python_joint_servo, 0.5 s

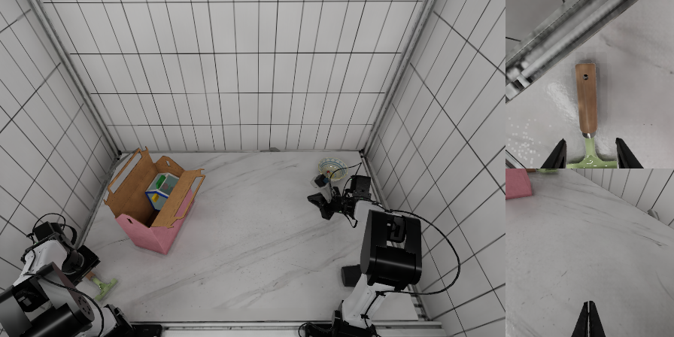R joints -13 101 55 -7 -52 -49, 410 -266 108, 54 68 -50, 79 -61 3, 0. L joints 42 75 41 -43 -1 -15, 175 467 58, 12 18 -98, 84 -55 0, 45. Camera -130 -64 898, 66 1 -75, 0 -100 -1
right.servo_j([-0.235, 1.764, 0.958, -0.128, -0.900, -0.851])
right.gripper.move(0.000)
left.servo_j([0.730, 1.311, 0.707, -0.758, -0.015, -0.254])
left.gripper.move(0.045)

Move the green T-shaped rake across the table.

left.servo_j([0.737, 1.310, 0.702, -0.717, -0.033, -0.249])
left.gripper.move(0.046)
